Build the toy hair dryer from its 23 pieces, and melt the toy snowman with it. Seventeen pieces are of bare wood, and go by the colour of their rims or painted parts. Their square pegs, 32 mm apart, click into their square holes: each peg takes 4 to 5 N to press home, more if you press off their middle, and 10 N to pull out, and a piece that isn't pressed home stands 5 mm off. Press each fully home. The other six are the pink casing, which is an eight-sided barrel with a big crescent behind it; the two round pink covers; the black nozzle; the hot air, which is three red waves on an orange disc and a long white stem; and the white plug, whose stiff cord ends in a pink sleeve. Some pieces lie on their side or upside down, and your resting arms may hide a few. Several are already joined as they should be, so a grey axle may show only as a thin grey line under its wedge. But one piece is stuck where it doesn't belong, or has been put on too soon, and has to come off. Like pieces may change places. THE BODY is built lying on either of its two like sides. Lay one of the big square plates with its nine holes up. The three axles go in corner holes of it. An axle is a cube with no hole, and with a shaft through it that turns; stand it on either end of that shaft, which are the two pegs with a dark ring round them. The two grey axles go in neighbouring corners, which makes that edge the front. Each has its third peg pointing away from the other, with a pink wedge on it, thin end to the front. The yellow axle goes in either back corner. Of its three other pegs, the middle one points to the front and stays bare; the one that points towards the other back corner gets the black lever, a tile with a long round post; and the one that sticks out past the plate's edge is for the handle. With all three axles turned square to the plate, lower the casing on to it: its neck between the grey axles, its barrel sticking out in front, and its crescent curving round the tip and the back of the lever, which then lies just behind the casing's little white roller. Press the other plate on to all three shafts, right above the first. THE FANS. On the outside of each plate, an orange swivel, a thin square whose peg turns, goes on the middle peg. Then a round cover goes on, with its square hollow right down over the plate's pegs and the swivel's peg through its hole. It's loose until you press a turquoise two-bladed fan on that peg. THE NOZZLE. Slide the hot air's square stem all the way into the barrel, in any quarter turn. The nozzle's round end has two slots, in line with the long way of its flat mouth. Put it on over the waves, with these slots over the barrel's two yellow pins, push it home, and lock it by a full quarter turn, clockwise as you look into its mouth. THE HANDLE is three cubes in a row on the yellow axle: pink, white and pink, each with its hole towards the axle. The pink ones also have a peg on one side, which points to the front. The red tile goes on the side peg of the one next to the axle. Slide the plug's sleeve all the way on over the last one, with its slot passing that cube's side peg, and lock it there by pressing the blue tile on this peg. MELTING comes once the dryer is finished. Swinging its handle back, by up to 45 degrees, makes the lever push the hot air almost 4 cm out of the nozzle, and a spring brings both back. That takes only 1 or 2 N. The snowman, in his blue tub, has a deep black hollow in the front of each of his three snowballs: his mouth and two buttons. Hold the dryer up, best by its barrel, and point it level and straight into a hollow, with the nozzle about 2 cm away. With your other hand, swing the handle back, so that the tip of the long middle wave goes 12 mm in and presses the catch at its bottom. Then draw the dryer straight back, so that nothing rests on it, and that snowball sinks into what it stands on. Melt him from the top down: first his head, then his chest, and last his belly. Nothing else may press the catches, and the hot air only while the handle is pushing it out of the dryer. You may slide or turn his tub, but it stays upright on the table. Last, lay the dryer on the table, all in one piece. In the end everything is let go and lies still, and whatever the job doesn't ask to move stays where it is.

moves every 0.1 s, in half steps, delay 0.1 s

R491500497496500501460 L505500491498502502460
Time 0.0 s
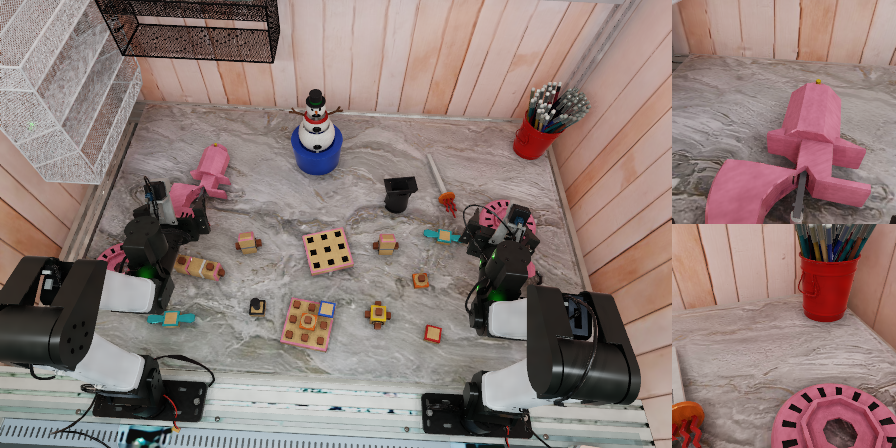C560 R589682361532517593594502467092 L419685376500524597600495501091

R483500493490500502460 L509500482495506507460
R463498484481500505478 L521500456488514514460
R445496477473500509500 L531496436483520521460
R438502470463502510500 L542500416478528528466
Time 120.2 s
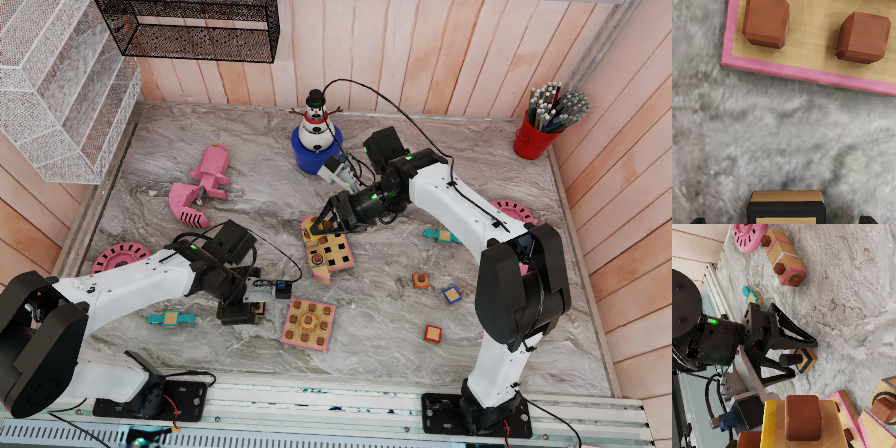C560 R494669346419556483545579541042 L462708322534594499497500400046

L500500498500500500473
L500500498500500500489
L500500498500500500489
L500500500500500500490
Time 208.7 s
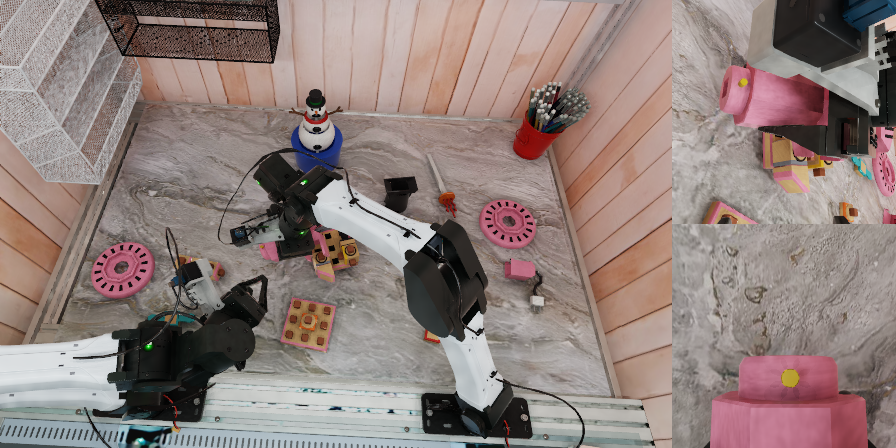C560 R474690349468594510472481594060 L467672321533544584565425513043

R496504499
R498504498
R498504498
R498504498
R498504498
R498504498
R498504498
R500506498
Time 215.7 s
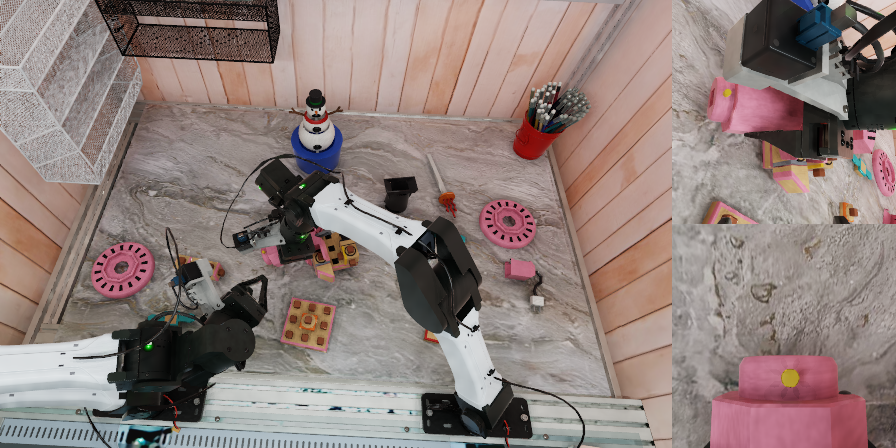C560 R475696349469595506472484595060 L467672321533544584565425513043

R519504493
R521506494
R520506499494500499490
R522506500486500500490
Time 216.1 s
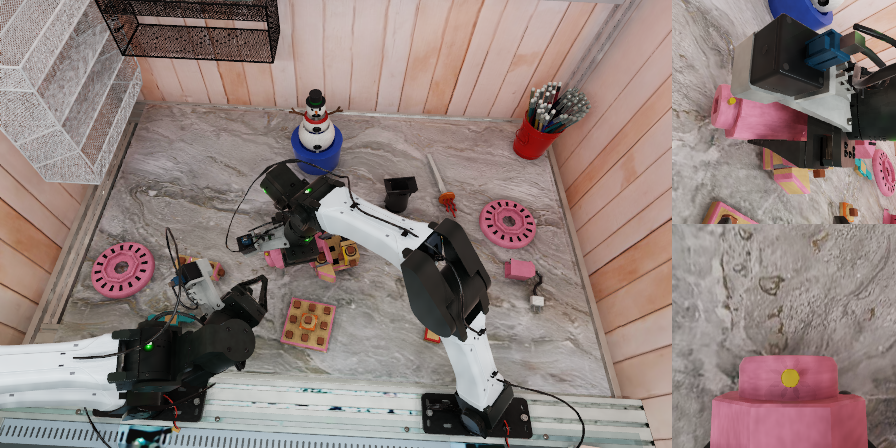C560 R476696348467594508471482594060 L467672321533544584565425513043

R524504500480502499490
R527506501475502498490
R523508504476502500490
R515514504474498504490
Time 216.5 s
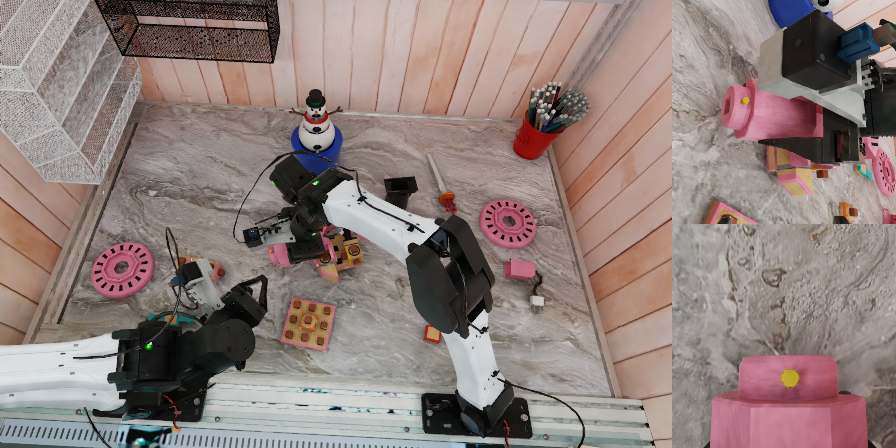C560 R479694349465593502474488596060 L467672321533544584565425513043

R508516499475496508490
R506518499477496510490
R504518499480496514490
R500522500482496515490
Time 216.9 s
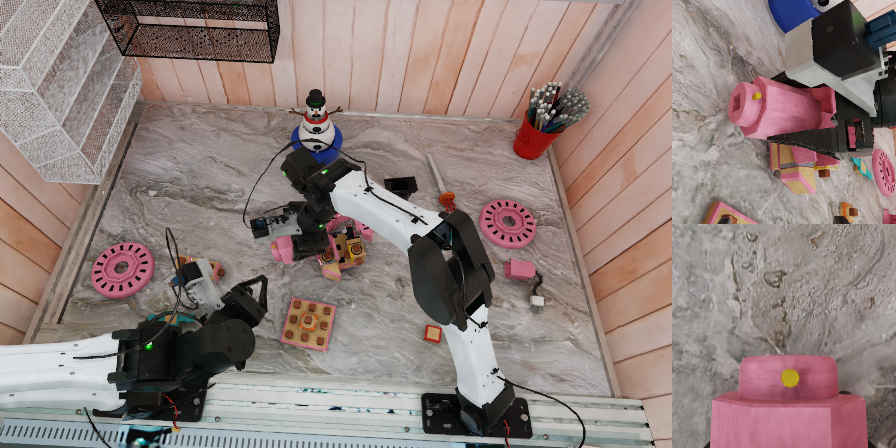C560 R480694350458591493474495596060 L467672321533544584565425513043

R500526500484498513490
R498530498488498512490
R500532498491496506490
R502536500494496501490
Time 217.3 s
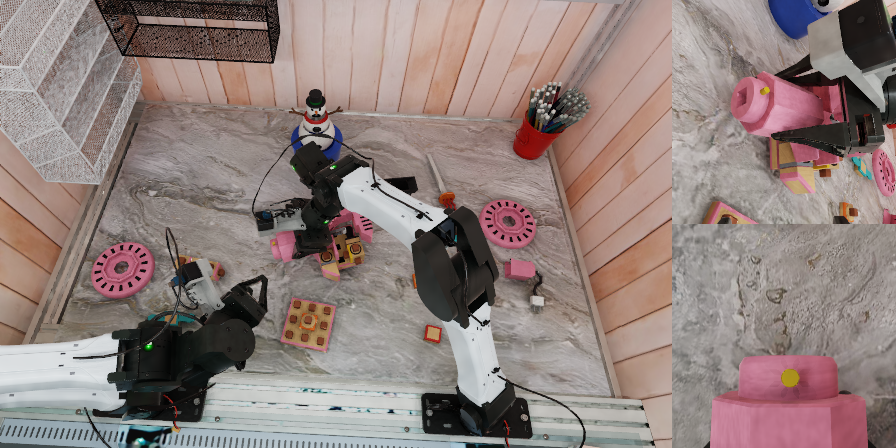C560 R479692350450586488474498597060 L467672321533544584565425513043

R506536499495498497490
R506538499495498495490
R506538499495498495490
R504538499495498495490
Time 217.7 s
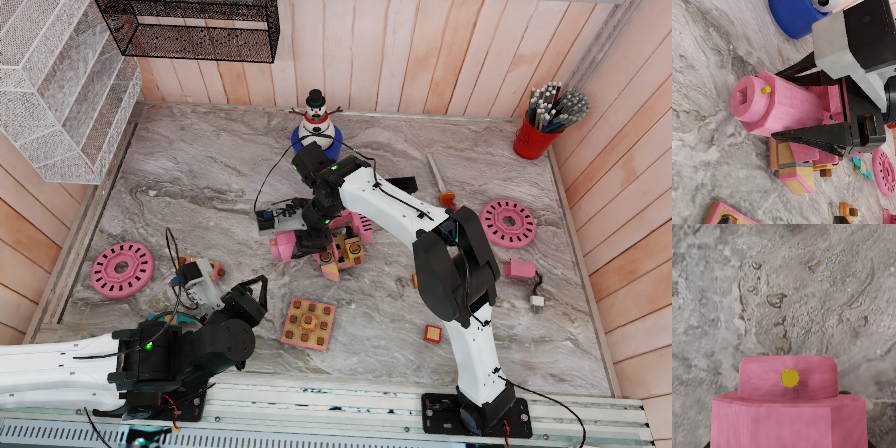C560 R479692350449585488474498597060 L467672321533544584565425513043

R504538499495498495490
R504538499495498495490
R506538499495498495490
R506538499495498495490
R504538499495498495490
R504538499495498495490
R504536499495498495490
R504530499497498496490 L495490497500504498500
R504524499 L488480492498506498500
R502510500500498498490 L474452480496510499500
R500494500502500502490 L462428470494516499500
R500488500 L453400462490520500500
R500482502503500504490 L442396457488522502500
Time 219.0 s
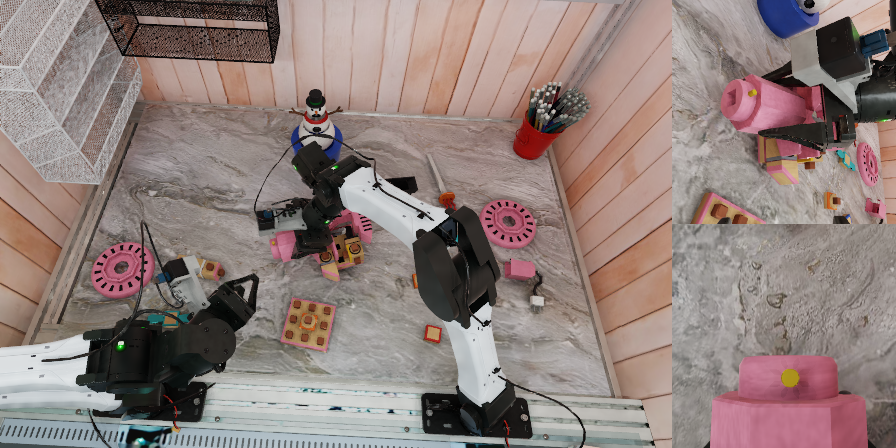C560 R479692350448585488474498597060 L462660318541541581560420510043

R500482502 L443420463489520508500
R500484500 L450452470488518512500
R498484500 L462488490488518514500
R498484500 L477498506490520510500
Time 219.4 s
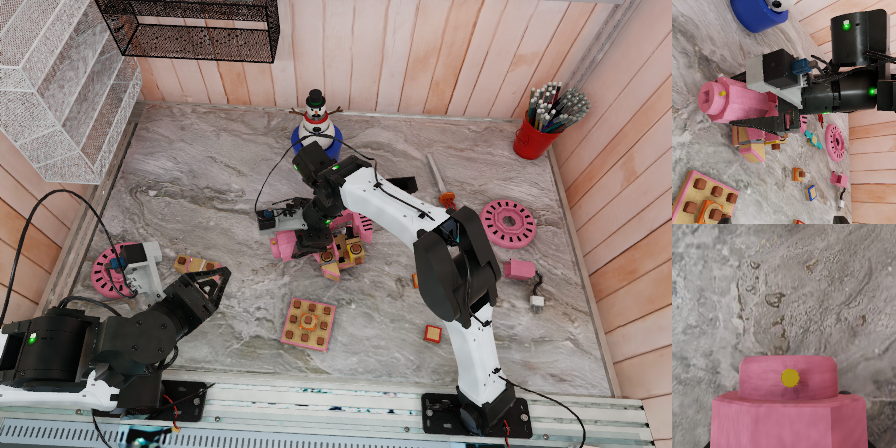C560 R479692350448585489474497597060 L456647314548543576559420508043

R500484498 L487502517490524504500
R500484498 L508500511492534499500
R500484498 L527496505491544497500
R500484498 L539496501493550495500
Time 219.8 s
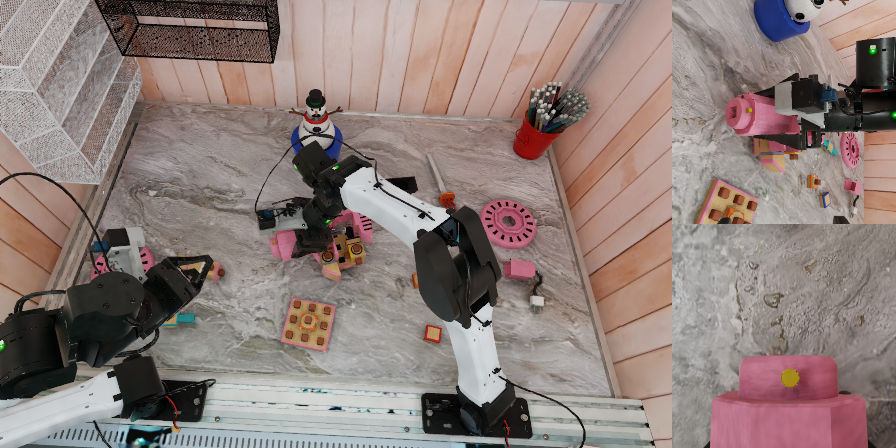C560 R479692350448585489474497597060 L449648320546550573562423513043

R500484498 L541492503495552493500
R500484498 L543488505496552490500
R500484498 L542484507498550488500
R500484498 L540476509500550486500
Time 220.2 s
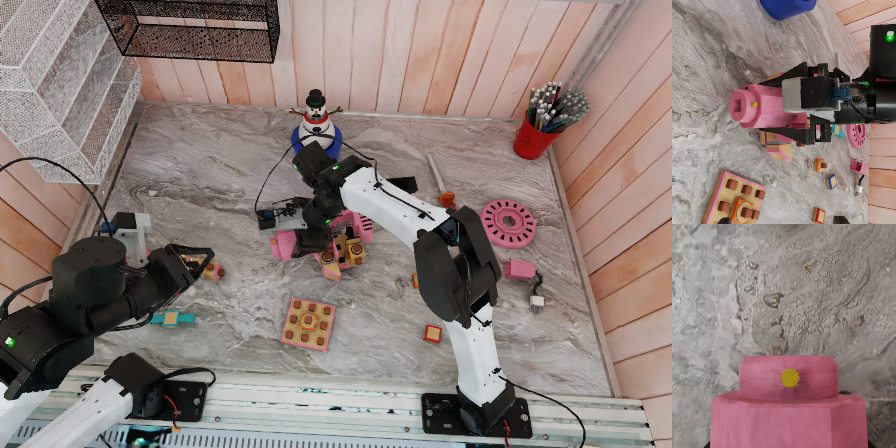C560 R479692350448585489474497597060 L449651324555555563563424512043

R500486498 L537468512502546486500
R498486498 L531462515504544485500
R498490500 L529460513505542485500
R498494500 L523464514505538485500
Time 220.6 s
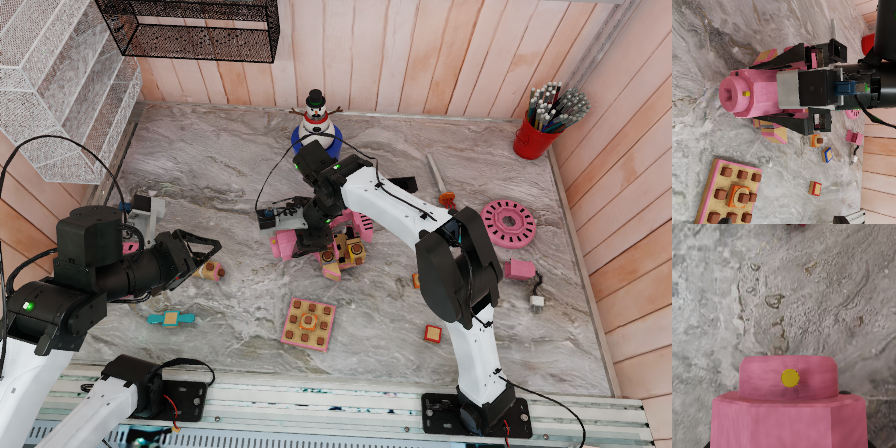C560 R479691350448585489474497597060 L451651328564556553562422508043

R498494500 L518468513504538485500
R498494500 L517468515502536486500
R498494500 L515470516502534486500
R496494501 L515470516502534487500
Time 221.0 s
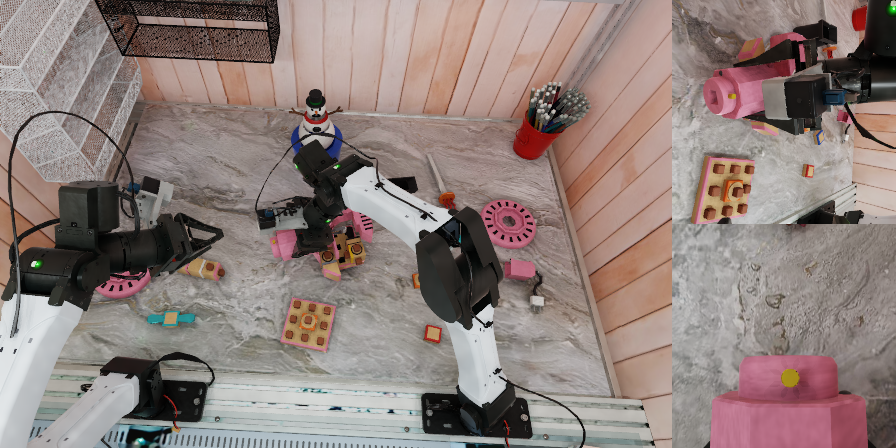C560 R479691350448585489474497597060 L452651333572556542560420504043

R496494501 L511472514502532486500
R496494501 L509468515502530486500
R496494501 L509470515502530486500
R496494501 L509472517500530486500
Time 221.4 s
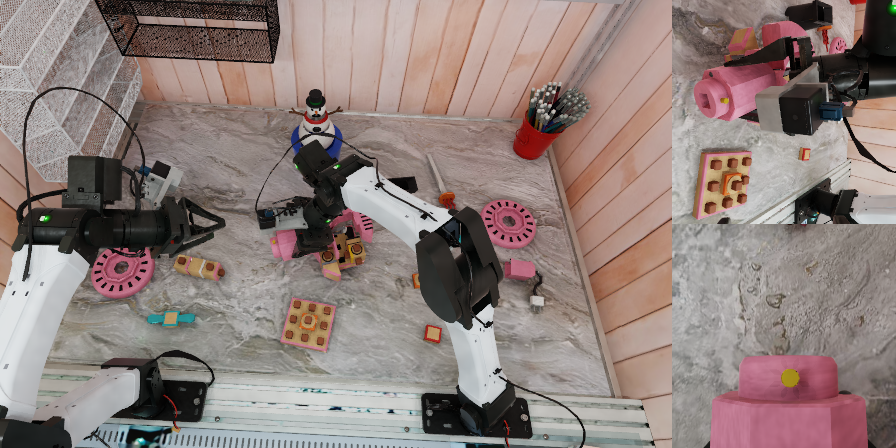C560 R479691350448585489474497597060 L452651339578555529558418500043

R496494501 L507474517499528484500
R496494501 L505474517497526484500
R496494501 L505474515497526484500
R496494501 L505474515497526484500
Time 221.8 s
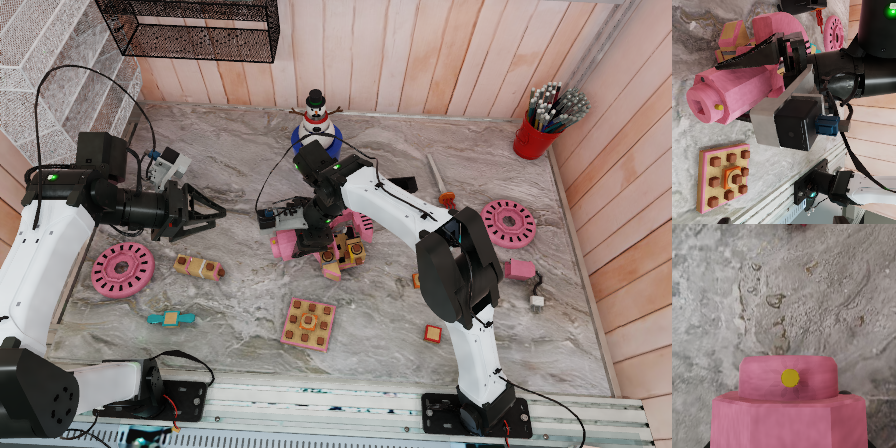C560 R479691350448585489474497597060 L452651344582554517556417496043

R496494501 L511490518497522484500
R498494500 L516504522495518485500
R498494500 L525532536495516483500
R498496502 L534554555495518483500
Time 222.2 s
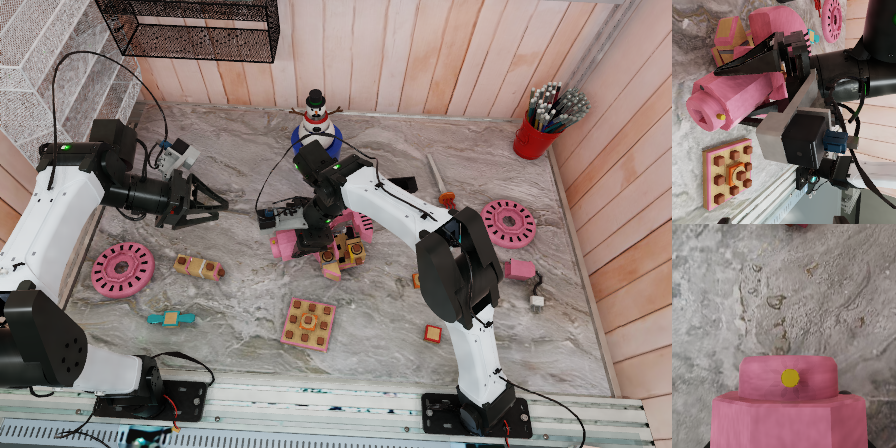C560 R479690350448585489474497597060 L452654348584554509554416495043

R498496502 L544578578497518482500
L551592593501520484500
L548582591505518483500
L543566586507514483500
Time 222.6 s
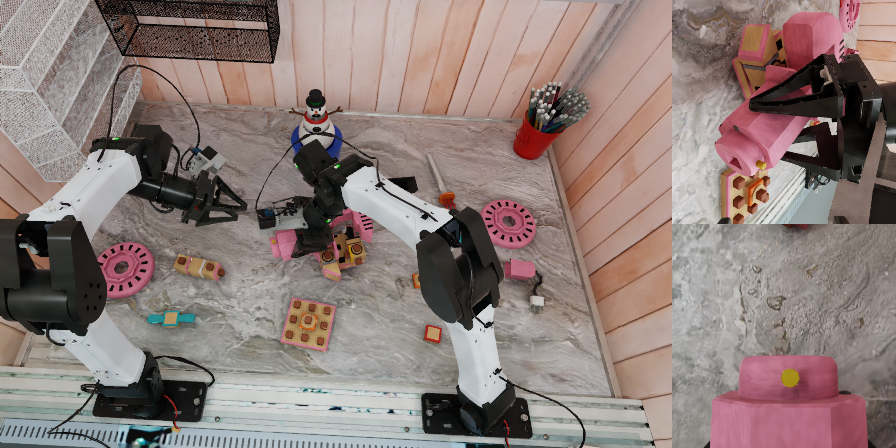C560 R479690350448584489474497597060 L457672358585552497552415497043

L533536563509510482500
L526514546507508483500
L519492527505504485500
L513482516504502485500
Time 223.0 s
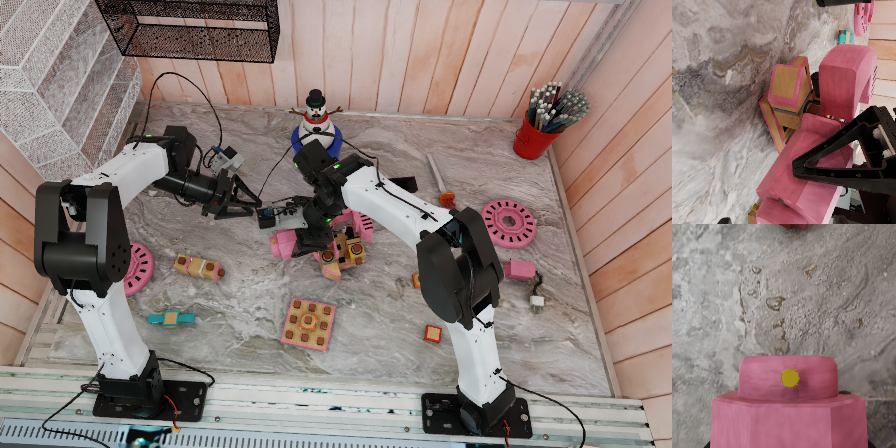C560 R479690350448584489474497597060 L461683367586551493550414494043

L511480506502502486500
L511480504502502486500
L511480504500502486500
L509480505500502486500
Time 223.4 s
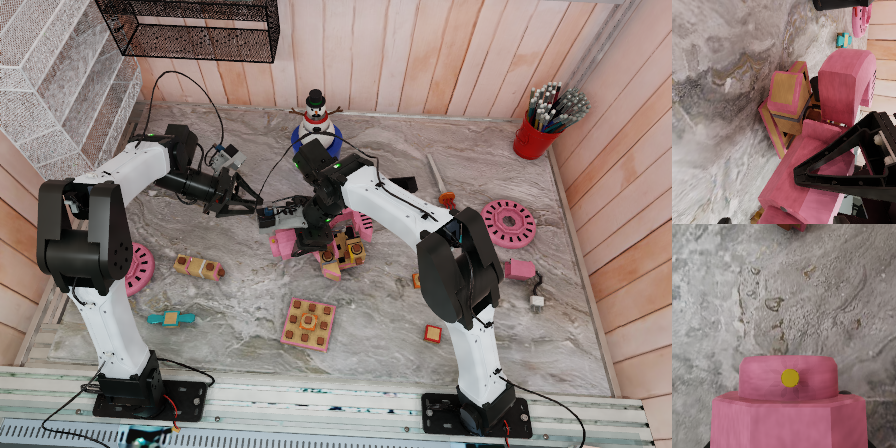C560 R479690350447584489474496597060 L462683368586550493550414492043

L509480505500500488500
L509482505498500488500
L509484503498500488500
L509484503498500488500
L509484503498500488500
L509484503496500489500
L508484501496500489500
L508482501496500489500
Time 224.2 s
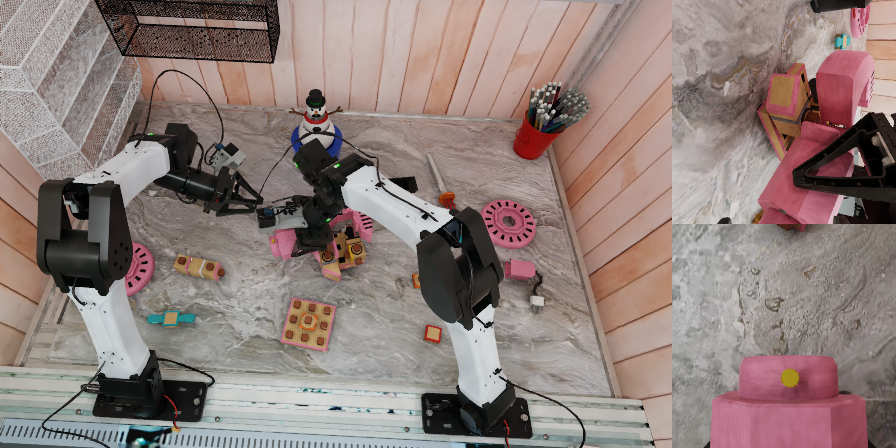C560 R479690350447584489474496597060 L462682369586550493549414490043

L508484501496500489500
L508484501496500489500
L508484501496500489500
R497506496508500486490 L508484501496500489500
R495510495515500471490 L508484501496500489500
R493514495523502459490 L508484501496500489500
R492522491526502451490 L506488501496500490500
R503534491517504458490 L504494499497500494500
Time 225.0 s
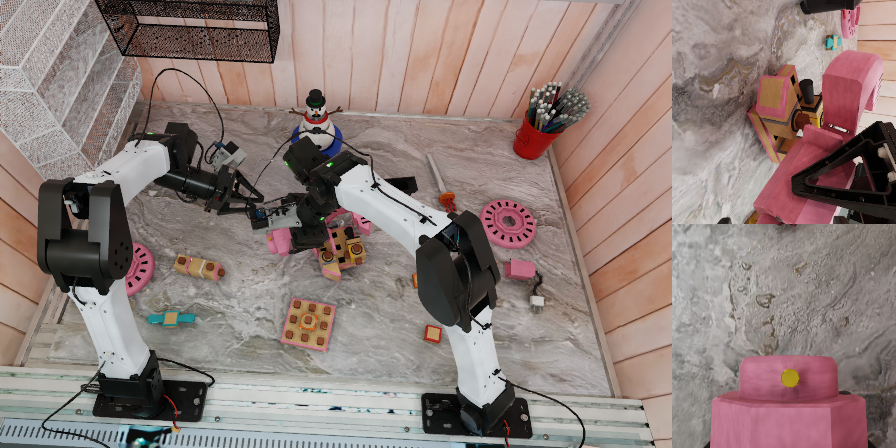C560 R477687350455589496473490596060 L462681369588547493546412491043

R516542499509506468490
R523548504502508475490
R522546508499508482490
R515542505497506484490
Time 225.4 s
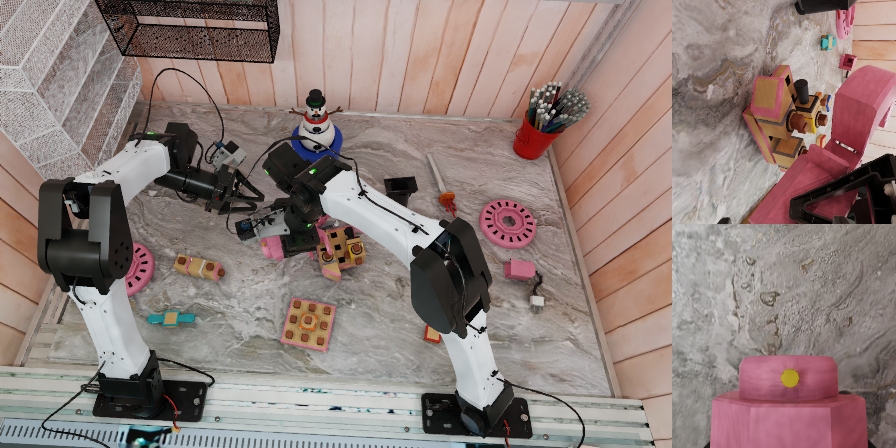C560 R476686348464593502471486595060 L463680369589546493545411491043

R513542504498504486490
R511540504498504488490
R511538506498504488490
R509538505498504488490
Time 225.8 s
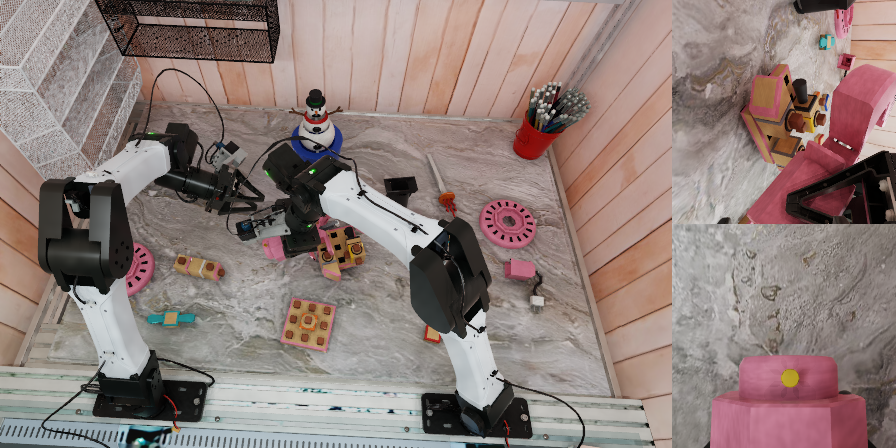C560 R476687348465594502471487595060 L463680369589545493545411492043

R509538505498504488490
R509536505498504488490
R509536505498504490490
R509536505498504490490
R509536505498504490490
R509536505498504490490
R509536507498504490490
R507534505498504490490
R507526503499502492490
R505516503
R504512501
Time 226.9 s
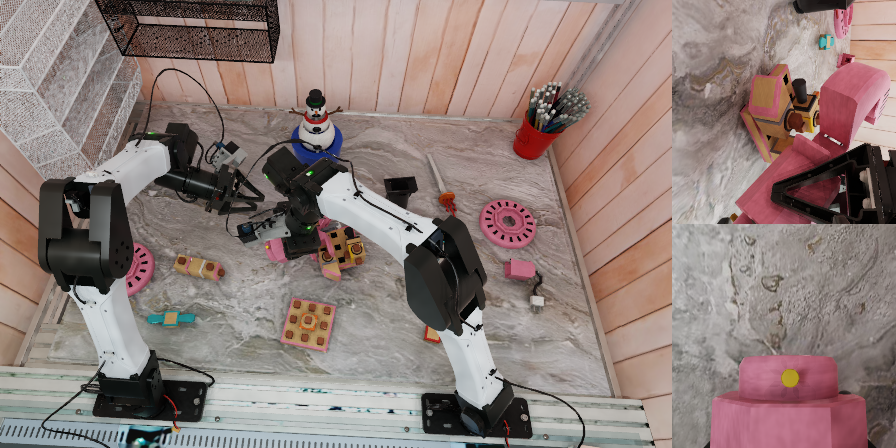C560 R477690349468595502472489595060 L463680369589545493545411492043

R502510502
R502510502
R502510502
R502510502
R502512502
R502510502
R502506500
hold
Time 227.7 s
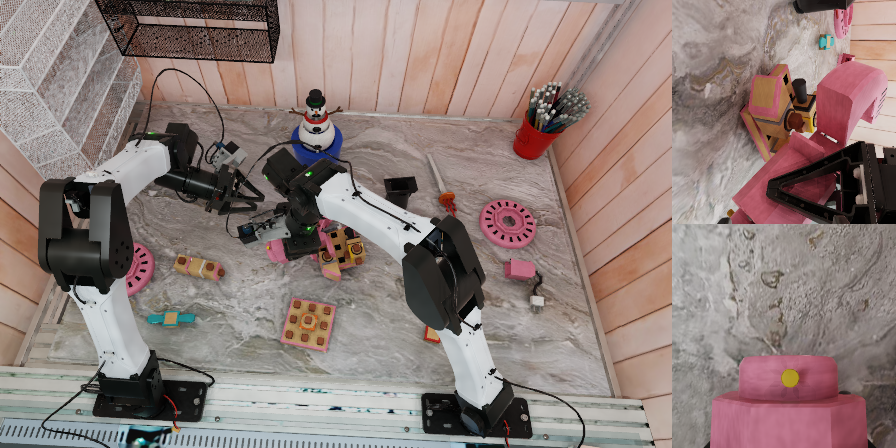C560 R477691349469595502472489595060 L463680369589545493545411492043

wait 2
R500508500
R498514500498498498490
R500520500
R500528498495498497490
R500526498495498497490
R500528498495498497490
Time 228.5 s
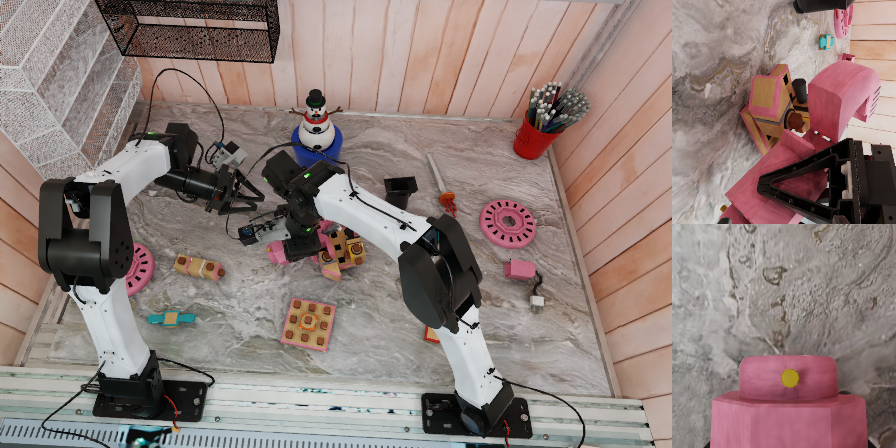C560 R478694349471596500472491596060 L463680369589545493545411492043

R500528498495498497490
R500526498495498497490
R499526496
R499528496495498497490
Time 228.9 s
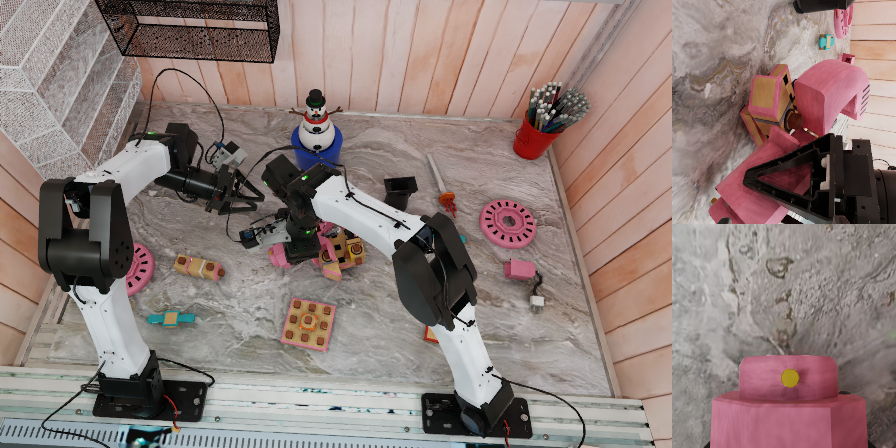C560 R478697349473596499472493596060 L463680369589545493545411492043

R499528496495498497490
R499528496495498497490
R497512496498498500490
R496498499500498502490
R496498499
R496498499
R496498499
R496498499
R496498499
hold
R498500500496500503490
R500502500492500503490
R502504500487502506490
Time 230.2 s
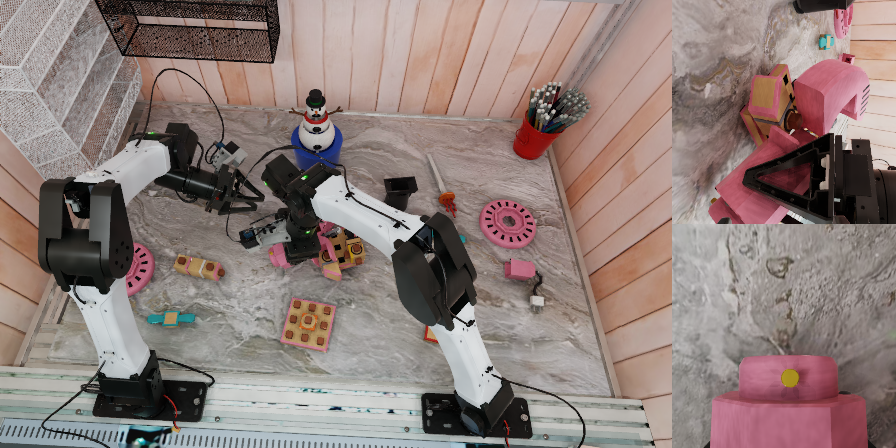C560 R478697349473596498472494596060 L463680369589545493545411492043

R504506501481502507490
R508504501482502511490
R513502502486500515490
R516500501489500518490
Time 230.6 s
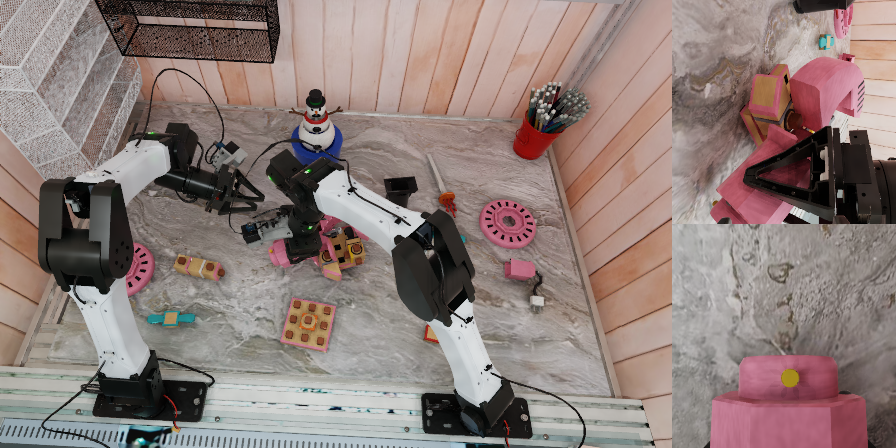C560 R478696349469595492474499596060 L463680369589545493545411492043

R519500503491498520490
R521500502491498520490
R525504502491498520490
R525506502491498520490
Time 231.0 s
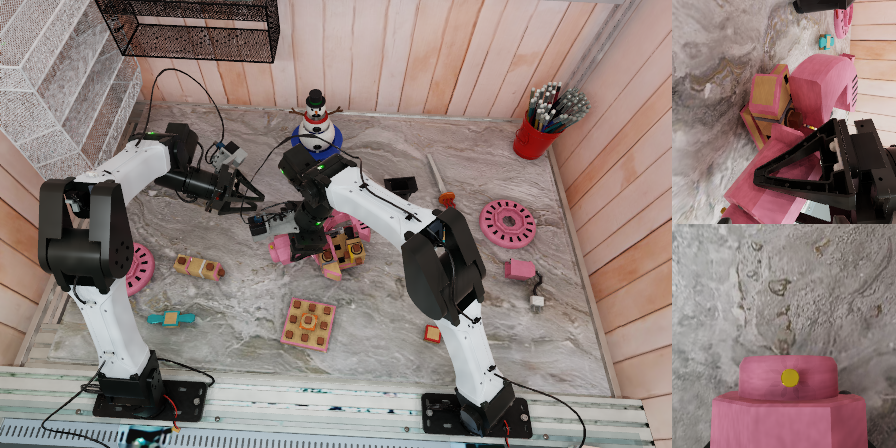C560 R478694350458590489473500596060 L463680369589545493545411492043

R525506502491500520490
R520506501493500516490
R518510501494500511490
R518516501495500505490
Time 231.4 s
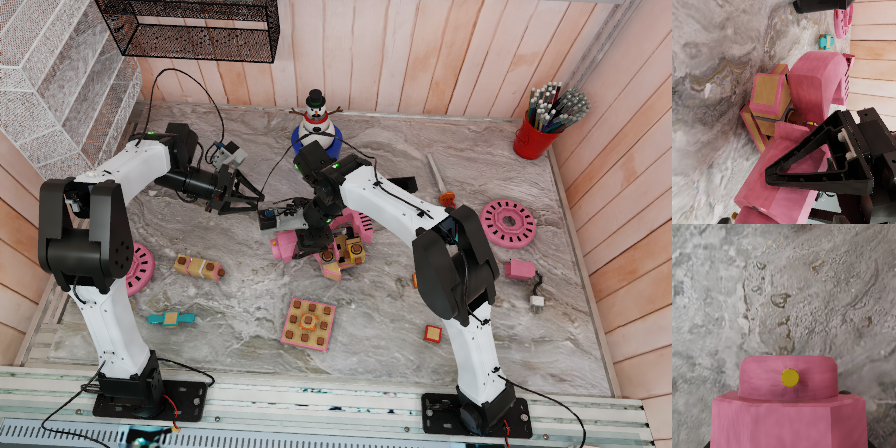C560 R479692350447584486473500596060 L463680369589545493545411492043

R518518499
R518520499
R518522499
R518522499
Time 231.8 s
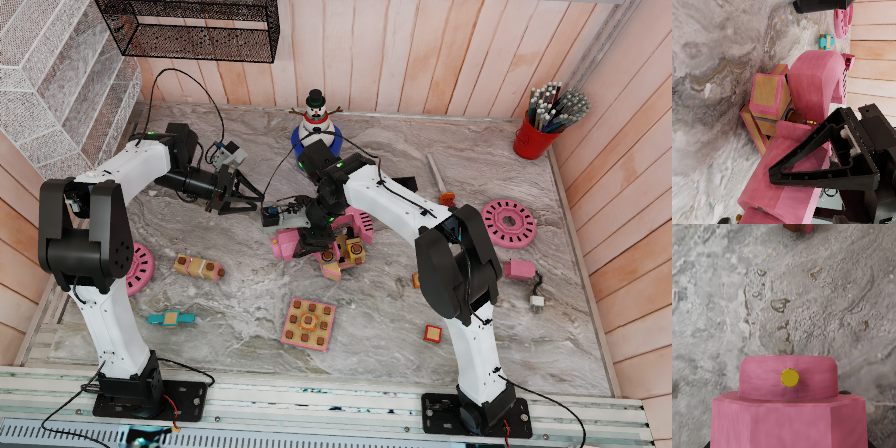C560 R480691350445582485473500596060 L463680369589545493544411492043

R518522499
R518522499
R518522499
R518522499
R518522499
R518522499
R518522499
R518522499
R510520498507502483490
R499516496515504471490
R493514497525506459490
R490508502530508452490
R494500503522508464490
R505496505514508477490
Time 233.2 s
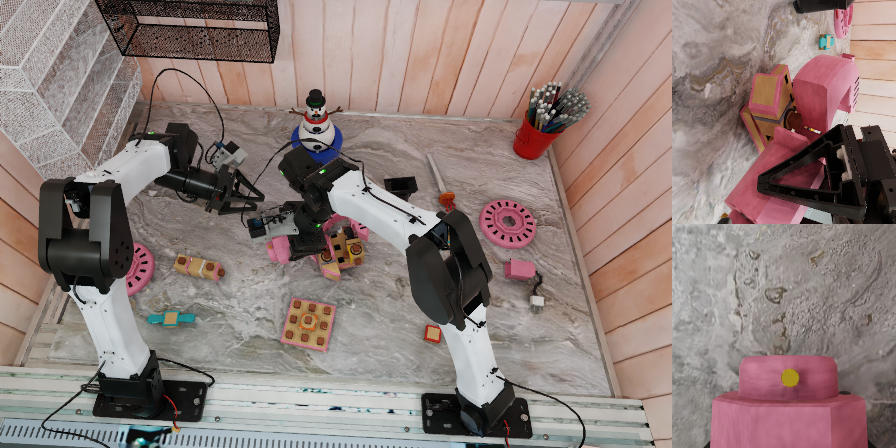C560 R477693349459591494472493596060 L463680369589545493544411492043

R515498505506508487490
R514496502503506491490
R513494502501504494490
R510494500
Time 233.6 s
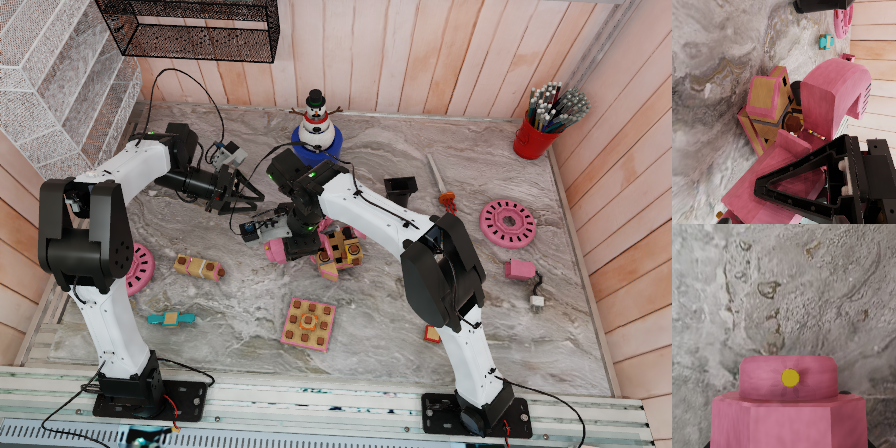C560 R476693350464593499473491596060 L463680369589545493544411492043

R508494501
R506494499
R506492501
R506492501
R506492501
R504492501
R504492501
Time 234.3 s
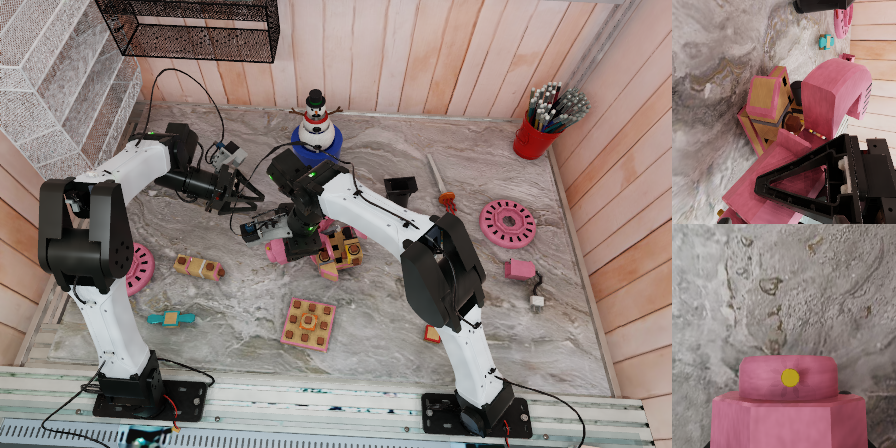C560 R477693349465594499473491596060 L463680369589545493544411492043

R504494501
R504496499
R504496499
R504496499
R504496499
R504496499
R504496499
R504496499
